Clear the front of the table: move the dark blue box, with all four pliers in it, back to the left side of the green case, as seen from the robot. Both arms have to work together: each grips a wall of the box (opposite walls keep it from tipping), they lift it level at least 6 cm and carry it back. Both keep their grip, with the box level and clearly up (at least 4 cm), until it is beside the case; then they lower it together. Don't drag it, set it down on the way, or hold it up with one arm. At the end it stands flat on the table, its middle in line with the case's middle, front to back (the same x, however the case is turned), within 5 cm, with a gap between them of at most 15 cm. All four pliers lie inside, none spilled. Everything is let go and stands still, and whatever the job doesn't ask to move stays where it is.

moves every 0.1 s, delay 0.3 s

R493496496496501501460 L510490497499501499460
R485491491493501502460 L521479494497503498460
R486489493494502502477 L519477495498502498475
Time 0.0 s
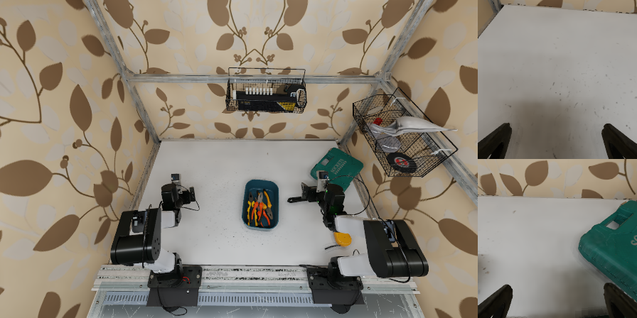C551 R586701375493541591600501507094 L431711374495555584600498508095

R485486493494503503500 L523474495499502498500
R486492491490505503500 L526481493496501497500
R481493487488505504500 L534481489494501497500
R487492490491505503500 L525482492496500497500
R488494489490506503500 L524483492496499497500
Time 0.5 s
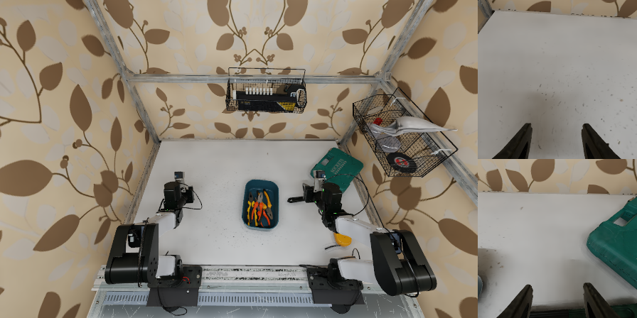C551 R579699371492548587600503508053 L440705371501557582600496502053

R487498487488507503500 L526487489495499497500
R481495486488506504500 L534486488495499497500
R486493490492506503500 L526484492498499497500
R488494488491507503500 L525485493498498497500
R486495487490507503500 L527488491497498497500
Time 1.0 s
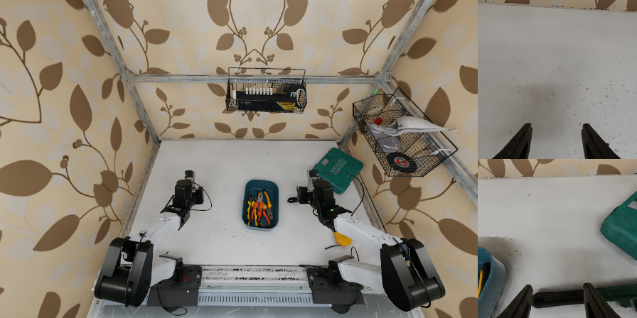C551 R572698367491558581600507506053 L452701367507561579600493497053

R481493486490506504500 L535486490497499497500
R487494490492506503500 L527486493499498497500
R488498488491507503500 L525489494498497497500
R486501487489507502500 L528493493497497497500
R480500485488506503500 L535494491497498497500
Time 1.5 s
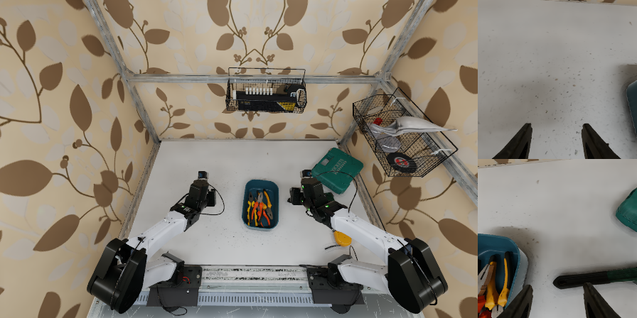C551 R563696362491567574599511503053 L467698362513565575599490491053

R485499489491506502500 L528494494498498498500
R487500488491506502500 L526496494498497498500
R487502487490507502500 L528498494498497497500
R483501487490506502500 L532498493498498497500
R485500490492506502500 L529498494498499497500
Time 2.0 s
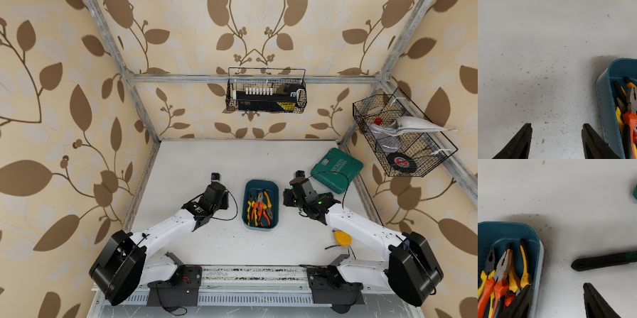C551 R555697357490576564599515497053 L482697358518568571598487488053

R489501491493506501500 L522497497499497497500
R492502492494505501500 L518498499499497498500
R493501494495504501500 L516499499500497498500
R494499496496504501500 L513498500
R494498497497503501500 L510497501500497499500
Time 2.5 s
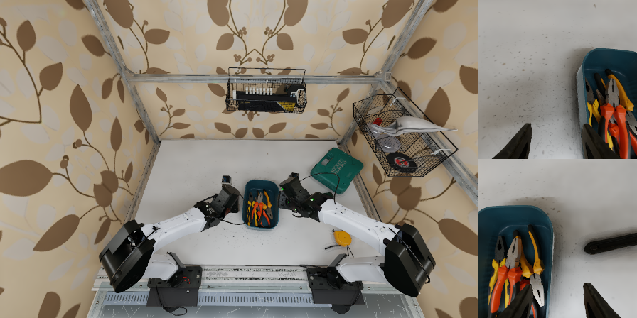C551 R549698352490583555598517492053 L493698354521570568598484486053

R493498497497502501500 L510495503
R493498497497502501500 L510495503501498498500
R493498497497502501500 L509497502
R493498497 L509497501
R494498498 L508496502
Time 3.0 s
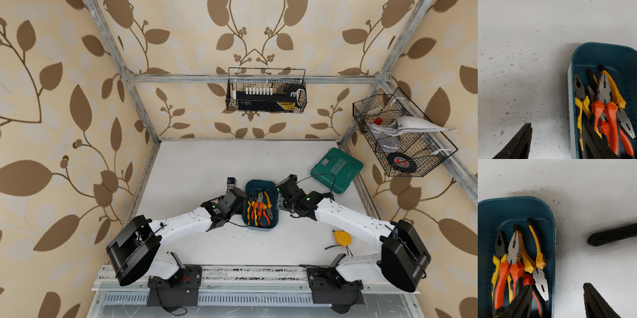C551 R547700351491585552598517489053 L498699352522571567598483486053

R495497499 L506494504
R497497500 L504492506502498499500
R497496500 L503492506502498499500
R497496500 L503493506502498499500
R497496500 L502494505
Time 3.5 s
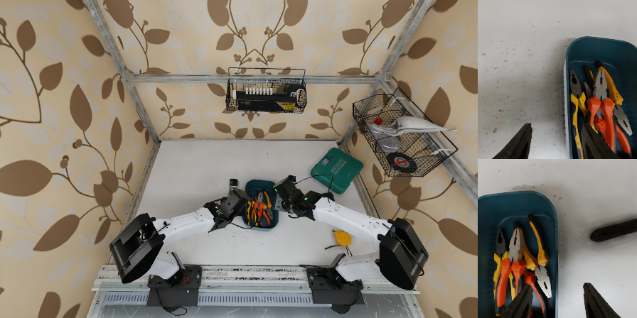C551 R546700350491586551598517488053 L500701351522572566597483486053

R498496501 L501495504
R499498501 L500497503
hold
hold
hold
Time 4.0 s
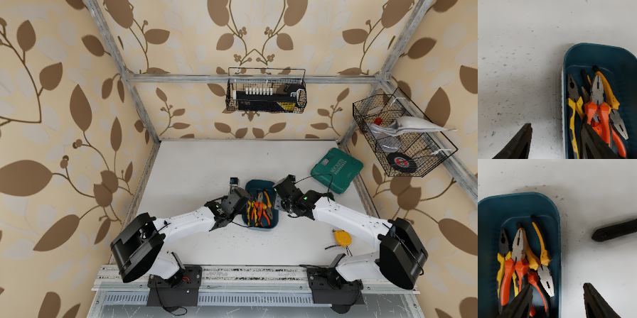C551 R545699350491586551598518487053 L501699353522571567597482487053

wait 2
R501506502 L507507500
R502513504 L514514502
R501522504 L515520501
R500528503 L512519501
R499528502 L508514502502499497500
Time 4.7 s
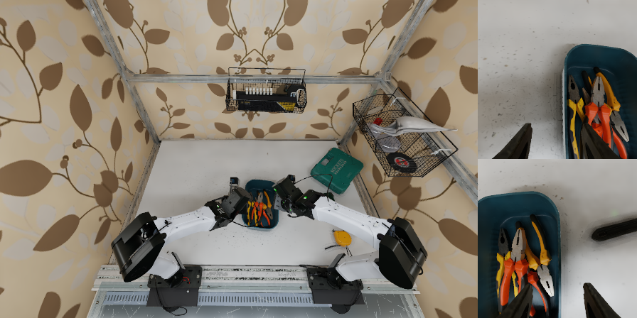C551 R545699350491586550598517487053 L501700353521571567598483488053

R497522503 L505513501502499497500
R497516504 L502516499
R498513503 L501516497
R499513502 L500514497
R499513500 L500512497
